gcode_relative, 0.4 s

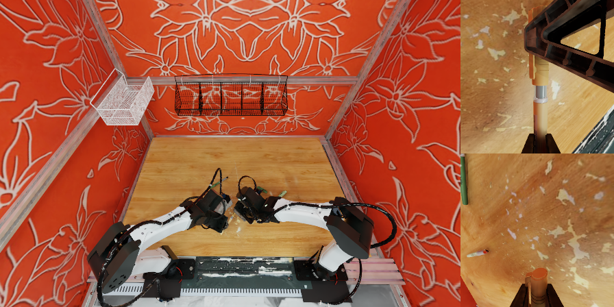R 224 30 56, 32 48 -82, -44 -69 -57, 16. L 158 81 57, 7 -51 -86, -50 -76 41, 9. Camera -127 53 880, 64 1 -76, 1 -100 -1

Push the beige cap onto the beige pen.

T1 G91 G1 X-7.4 Y4.7 Z0.0 A0.0 B0.0 C0.2 S0.0
T2 G91 G1 X-1.1 Y-1.1 Z0.1 A-0.3 B0.0 C-0.9 S0.0
